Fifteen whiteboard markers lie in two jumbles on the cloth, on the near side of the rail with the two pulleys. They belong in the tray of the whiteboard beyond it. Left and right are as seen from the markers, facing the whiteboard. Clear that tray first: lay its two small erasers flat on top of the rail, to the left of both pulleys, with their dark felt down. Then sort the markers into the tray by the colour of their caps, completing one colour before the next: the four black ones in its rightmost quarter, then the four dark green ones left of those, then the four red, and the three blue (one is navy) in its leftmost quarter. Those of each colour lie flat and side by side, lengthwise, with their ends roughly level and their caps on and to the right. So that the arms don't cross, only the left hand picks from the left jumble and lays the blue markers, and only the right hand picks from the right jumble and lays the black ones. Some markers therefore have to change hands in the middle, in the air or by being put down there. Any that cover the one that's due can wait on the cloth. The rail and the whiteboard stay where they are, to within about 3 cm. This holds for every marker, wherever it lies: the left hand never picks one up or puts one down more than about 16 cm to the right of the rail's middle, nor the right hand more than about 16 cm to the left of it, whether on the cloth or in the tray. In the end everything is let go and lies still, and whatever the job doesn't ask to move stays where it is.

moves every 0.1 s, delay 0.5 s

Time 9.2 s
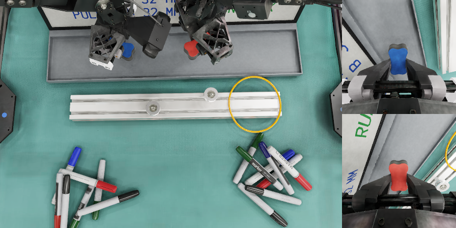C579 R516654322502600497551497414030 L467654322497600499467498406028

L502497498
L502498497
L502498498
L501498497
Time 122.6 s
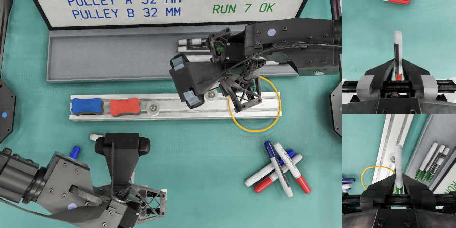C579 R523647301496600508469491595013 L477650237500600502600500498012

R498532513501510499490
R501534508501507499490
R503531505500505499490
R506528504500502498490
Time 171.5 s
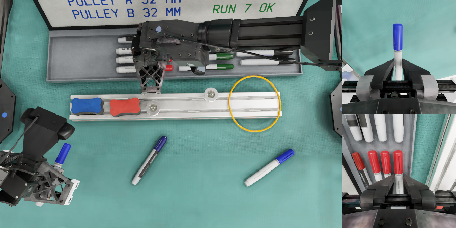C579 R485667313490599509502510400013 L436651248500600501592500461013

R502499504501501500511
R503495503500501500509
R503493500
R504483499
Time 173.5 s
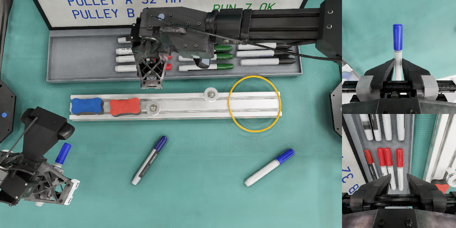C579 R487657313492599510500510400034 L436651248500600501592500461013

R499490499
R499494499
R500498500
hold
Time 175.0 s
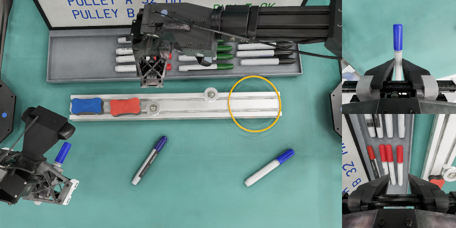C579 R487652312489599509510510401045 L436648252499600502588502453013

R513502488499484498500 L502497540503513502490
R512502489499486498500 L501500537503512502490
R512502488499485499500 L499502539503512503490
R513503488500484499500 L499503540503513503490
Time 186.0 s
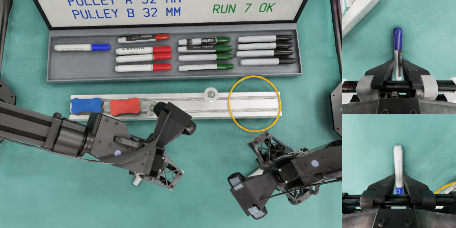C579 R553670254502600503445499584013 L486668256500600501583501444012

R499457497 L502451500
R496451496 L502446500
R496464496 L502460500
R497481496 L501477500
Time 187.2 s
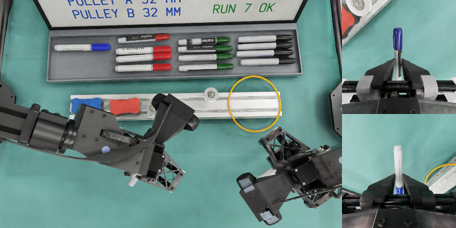C579 R555655254503600503445499584013 L485652256499600502583502444012

hold
hold
hold
L492494511500506501490
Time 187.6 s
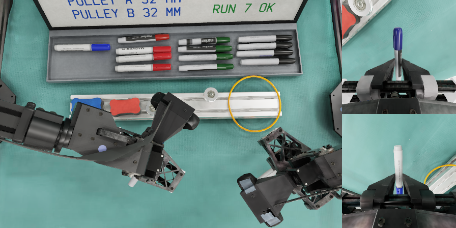C579 R554654253502600502445499584013 L486650256500600501583501444012

L485487522501511502490
L480484530501512503490
R488499504501504499490 L477490537502511504490
R476498507501508499490 L475495539503511504490
R468499512501512499490 L473498539503511504490
R475501512501510499490 L479500529502507503490
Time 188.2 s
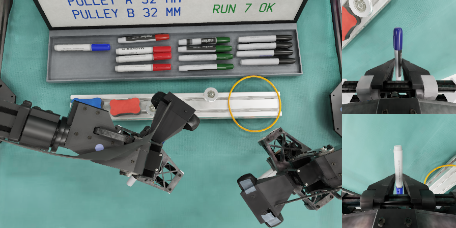C579 R554654253501600502445499584013 L484648257500600501578501437012

R474502512501510498490 L478503529502507503490
R470502512501511498490 L476504532502510503490
R464502514501513498490 L474505537503511503490
R472502513501510498490 L480505530502507503490
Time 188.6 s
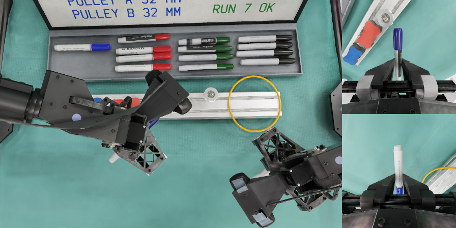C579 R547653254501600501450499587013 L476643269497600504567504426012

R472502513501510498490 L479506529502507503490
R469502513501511498490 L476506532502509503490
R463502515501513498490 L474505537503511503490
R472502513501510498490 L479505529502507503490
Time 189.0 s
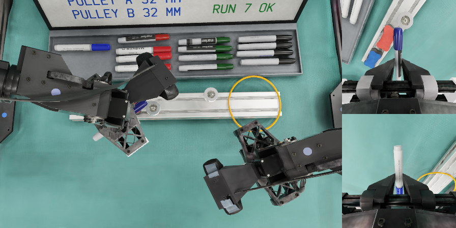C579 R537653257502600502461499592013 L469643279496600506557507418012

R472503513501510499490 L478507528502508503490
R469503513501511499490 L476507531502510503490
R464504515501512499490 L473506536503511503490
R472503514501510499490 L478506529502507503490
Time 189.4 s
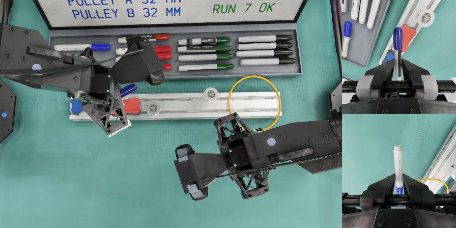C579 R525653261504600502473499596013 L461642290496600509545510411012

R477511513500510498490 L479508528502507503490
R479518511500511498490 L477511530502509503490
R477524512501512497490 L473512535503511503490
R483518510501510498490 L479511527502507503490
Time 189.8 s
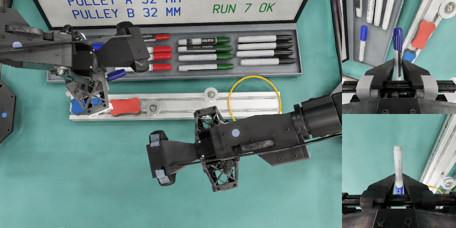C579 R515654263505600502483499598013 L455642299496599512534512407012

R491517507500507499490 L481520523502507503490
R498519505500505499490 L482530522502510503490
R500523505500505499490 L480537524502512504490
R503522505501504498490 L483542518501509505490
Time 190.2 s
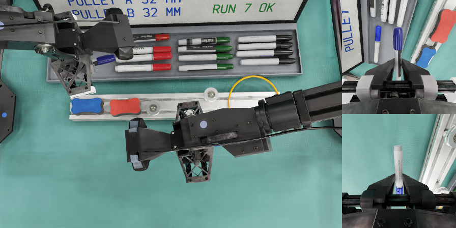C579 R506660267508600502495499600013 L448643311497599516521516404012

R505521505501503498490 L486545511500507505490
R505517504 L489540505499504505490
R505513504 L489533502498501505490
R505510504 L490526501498500504490
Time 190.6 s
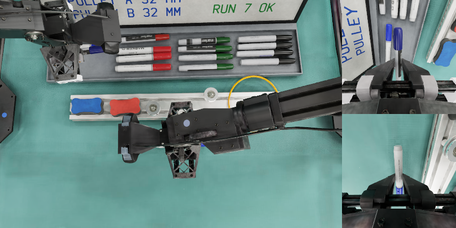C579 R505666267508600501500499600013 L443650318499598520508520402012

R505510504 L491522500498499504490
R505509504 L491519500498499504490
R504508504 L491517499498498504490
R503506504500501499490 L491514499498498503490
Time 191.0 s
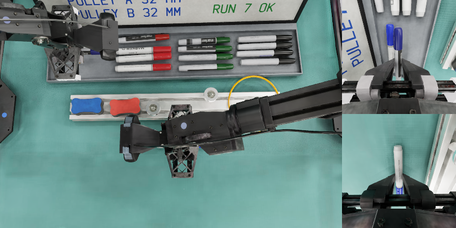C579 R505670268508600501501498600013 L442659321498598520502520402012

R501503503500501500490 L491512499498498503490
R500501503500501500516 L493510500499498502490
R500500504500501501516 L495508501
R499497503500501501514 L495507501499498502514
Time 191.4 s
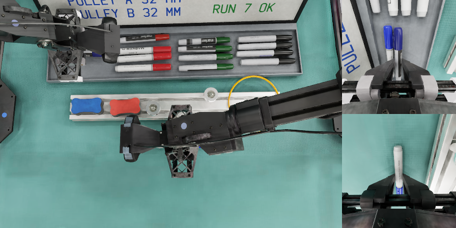C579 R505670268508600501501498600013 L442662321498598520501520402012

R500494504 L495506500499498502510
R500484505 L496503499499498502507
R499475505 L496500499
R497462505500501501506 L497493498
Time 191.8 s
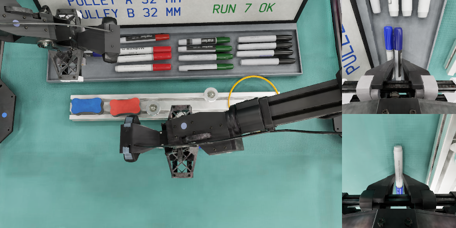C579 R504670267507600501501499600025 L442662322499598520501520402012

R497451504500501503506 L498488497
R497450504500501503500 L499486495
R508445502500501503513 L507475491498500501512
R520441500501501503513 L514463485497501501512
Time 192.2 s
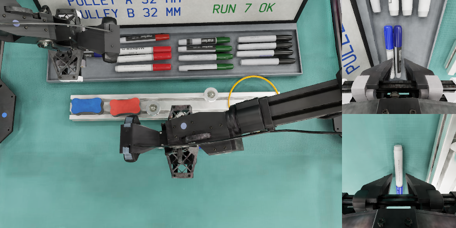C579 R505668267510600501501499600029 L441661321498598520502520402022

R532455497501501503507 L522471478496501501519
R541476494 L528484474496501501513
R544491492 L531494471496500501507
R532494494 L522501478497500502500
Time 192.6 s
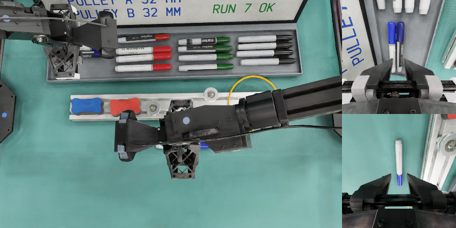C579 R505655267509600501501499600039 L442655321498598520504520402026

R532496495 L522505478497500502500
R537498495500501501500 L526507476497500502500
R543498493 L531508472497499502500
R533498495 L523508478497500502500
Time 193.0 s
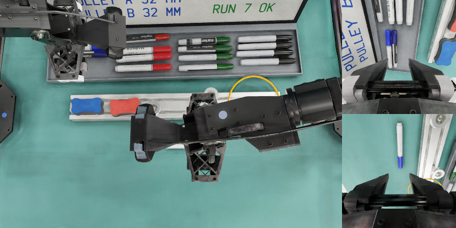C579 R518644265506600501501498600046 L452644312499599517502517401044

R533499495 L523508478497500502500
R537501495500501501500 L527508477497499502500
R543501493 L531508472497500502500
R533501495 L524508476497500502500
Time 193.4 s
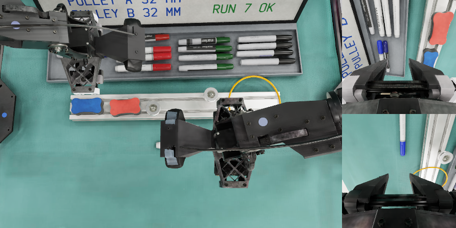C579 R528643264505600502502498600046 L460644305500599515502515401044

R533501496 L523508477497500502500
R537503496 L527508476497499502500
R543502494 L531509472497499502500
R533503495 L523508477498500502500
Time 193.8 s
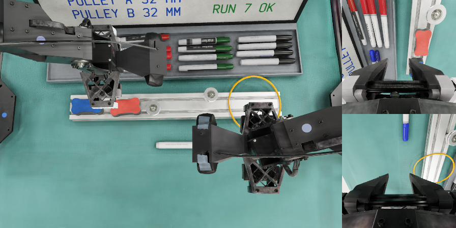C579 R541642261503600501501499600046 L470644297500599512502512401044

R528503497501500500500 L523508477498501502500
R526504498 L526508476497500502500
R528504497 L531507472497499501500
R521504499 L523507476
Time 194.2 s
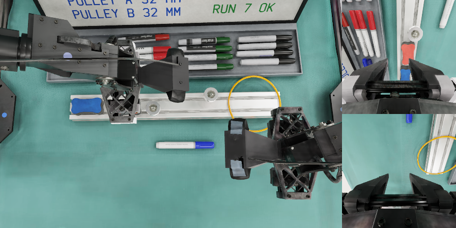C579 R551642259503600501502499600046 L478644290500600509502509400044

R516505501 L523509476498500502500
R513505502 L527509475497500502500
R513505501 L529510474497500501500
R511504502 L523509477
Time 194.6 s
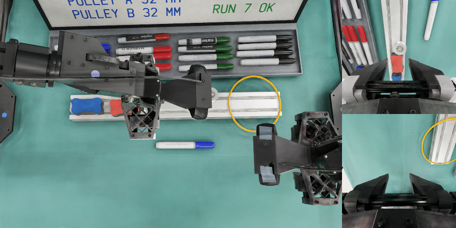C579 R561642257502600501502499600046 L488644281500600506501506400044

R509504502 L517514482498500501500
R508505503 L514518486
R507505503 L511520489498499502500
R507505503 L510518490
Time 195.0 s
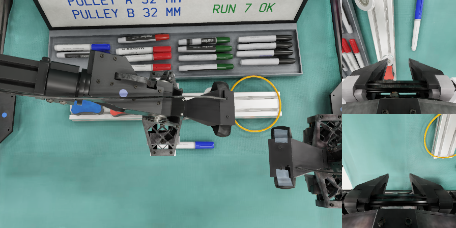C579 R564642256501600501502499600046 L496645275500600504501504400044

R506505503 L508516491
R506505503 L507514492
R505504503 L506513493499500501500
R505504503 L506513493
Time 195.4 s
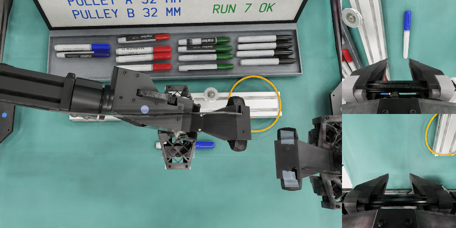C579 R566642256501600501501499600046 L501649270499600502501502400044

R505505503 L506512493
R505505503 L505512494499500500500
R504504502 L504510495
R502503501 L502508496
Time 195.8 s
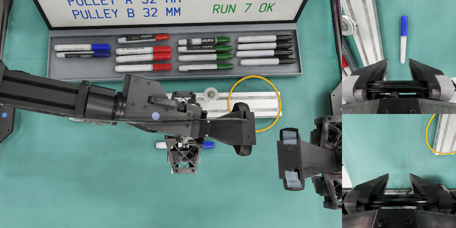C579 R566641256501600500501499600046 L503651268499600501501501400044

R502502501 L501507497
L501506497
L501506497
L501506497
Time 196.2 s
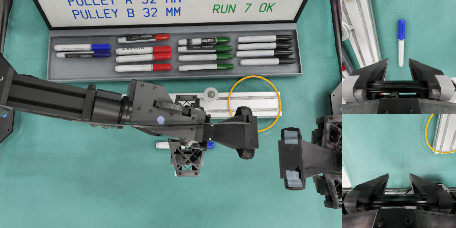C579 R568642256502600502502498600046 L505653267500600500500500400044

L500505497
L501503498
hold
hold
hold
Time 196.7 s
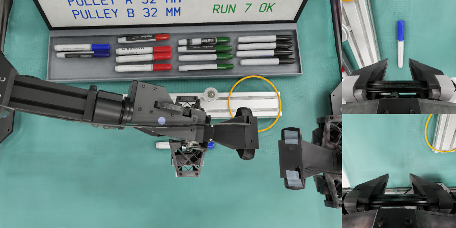C579 R568643256503600502502498600046 L505654267499600500500500400044

hold
L497515499500500502485
L496530498500501503485
L495535498500501503491
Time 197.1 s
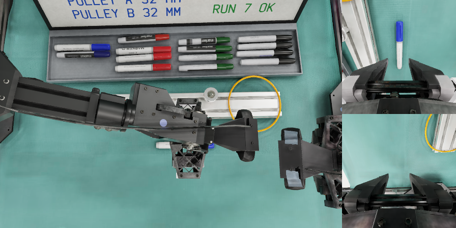C579 R568643256503600502502498600046 L505655266499600500500500400044

L494531499
L494526500
L495521501
L495517501
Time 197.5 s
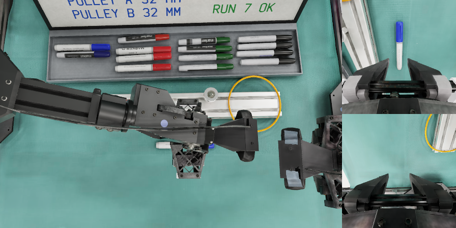C579 R568643256503600502502498600046 L505658266499600500501500400031

L495514501
L495512501
L494512501
L494513501
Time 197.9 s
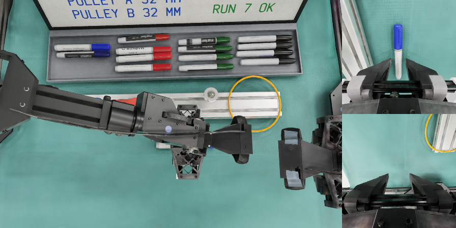C579 R568643256503600502502498600046 L505667265498600500500500400030

L496508501500500501500
L499504501500501500500
L499501500500501499469
L499498501500500499469
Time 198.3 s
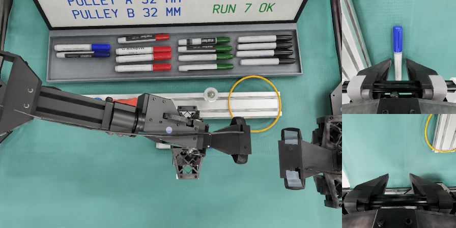C579 R568643256503600502502498600046 L505668265499600500500500400030

L498499501500500500483
L498499502500500500488
L498495502500500500488
L498491502500500500488
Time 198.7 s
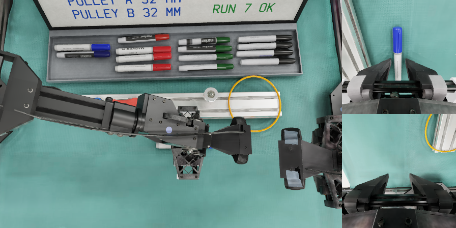C579 R568643256503600502502498600046 L506668265500600499500499400017

L497478502
L498465502
L501450501500500499490
L503442501
L503456501
L502473501
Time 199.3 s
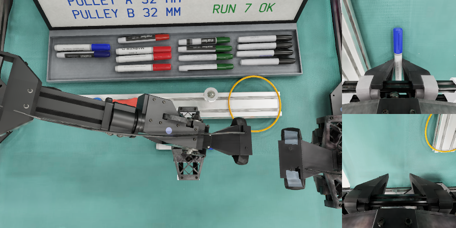C579 R568643256503600502502498600046 L505667265498600499500499400013

L501485501
L502487501
L502487501
L502487501
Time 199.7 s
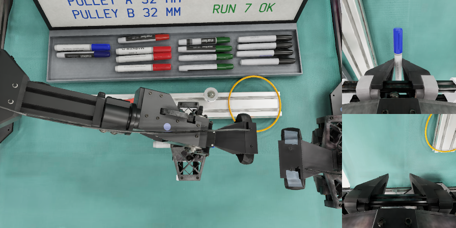C579 R568643256503600502502498600046 L505654265497600500500500400013

L502490501
L501495501
L500497501
hold
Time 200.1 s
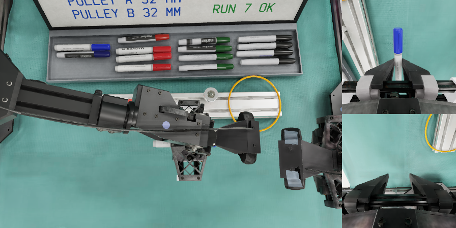C579 R568643256503600502502498600046 L505653265498600499500499400013

hold
hold
hold
L489494508501500501490
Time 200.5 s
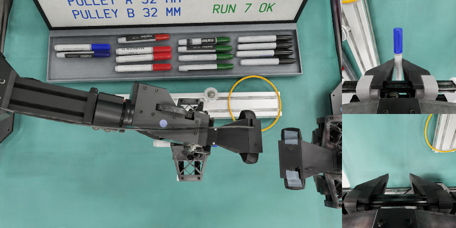C579 R568643256503600502502498600046 L505651265499600499500499400013

L479488517502500501490
L475486520
L471492526503499501490
L468497529503499501490
L465499529
L465501530503500501490
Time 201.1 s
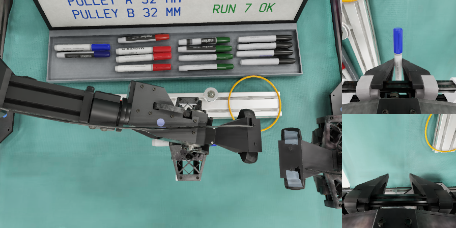C579 R568643256503600502502498600046 L503648266499600500500500400013

L464504531503499501490
L463507530503499501490
L463508529503500502490
L463508530503500502490
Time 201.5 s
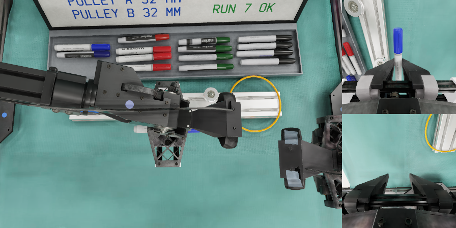C579 R568643256503600502502498600046 L491643275500600503500503400013

L463509529502499502490
L462509530502499502490
L462509529502499503490
L462510529503499503490
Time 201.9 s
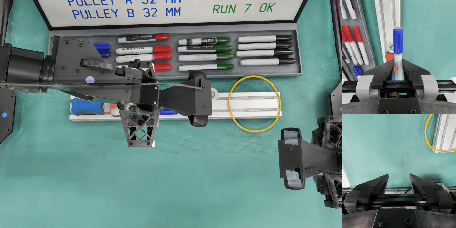C579 R568643256503600502502498600046 L480642284502600507501507400013

L462510529503499503490
L461511528502500503490
L461510528502500503490
L462513528502499503490
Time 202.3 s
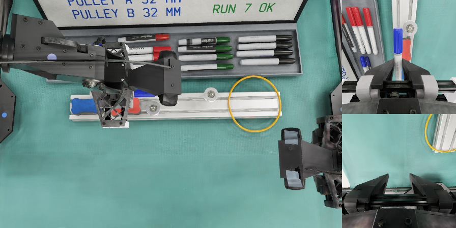C579 R568643256503600502502498600046 L470641292502600509502509400013

L462517528502499504490
L462519527502499504490
L468528524502499504490
L472538520501499504490
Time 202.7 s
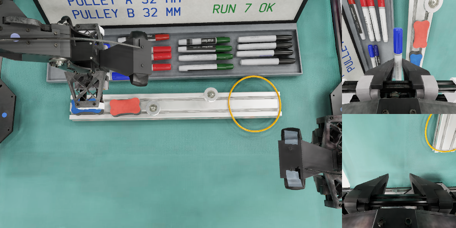C579 R568643256503600502502498600046 L458641302503599512502512401013

L477541516501499505490
L482543511500499506490
L485545506499500507490
L487541502498500506490
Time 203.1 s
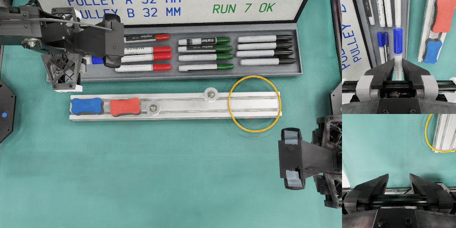C579 R568643256503600502502498600046 L446645312504599516503516401013

L488535501498499506490
L488529500498499506490
L489526500498499506490
L489522500498498505490
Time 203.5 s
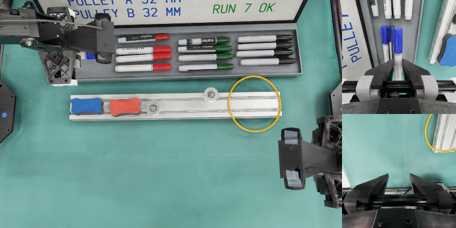C579 R568643256503600502502498600046 L443655316503598518502518402013

L489520499498498505490
L489517499498499505490
L489516498498499505490
L491513499498499505490
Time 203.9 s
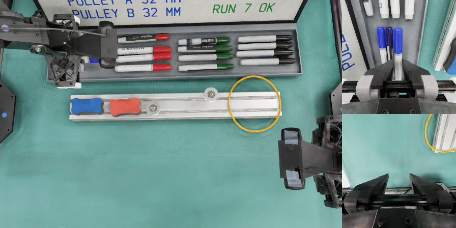C579 R568643256503600502502498600046 L443660316503598518502518402013

L493512500498499504490
L493511500498499504514
L494510500498499504510
L494506499498499504508
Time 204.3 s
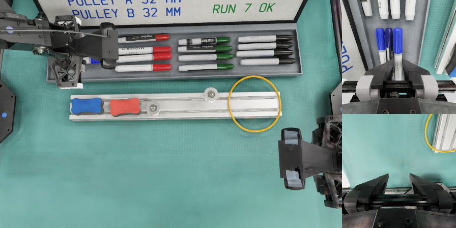C579 R568643256503600502502498600046 L443661317503598518502518402013

L494503499499499504500
L495494497499499503500
L496486496
L497471495498500503511
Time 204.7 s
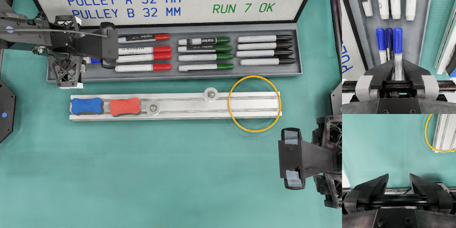C579 R568643256503600502502498600046 L443661317503598518503518402022

L497461495496501503511
L494460480495501503519
L491466466494500503513
L491483456494501504507
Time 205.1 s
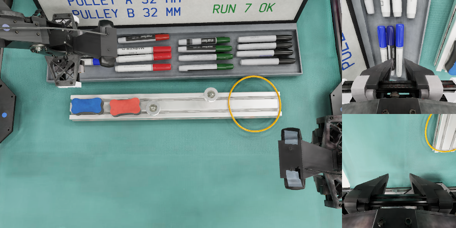C579 R568643256503600502502498600046 L442655317502598518504518402024

L491497455494501504500
L490506456495501504500
L488510456495501504500
L486511456495501505500
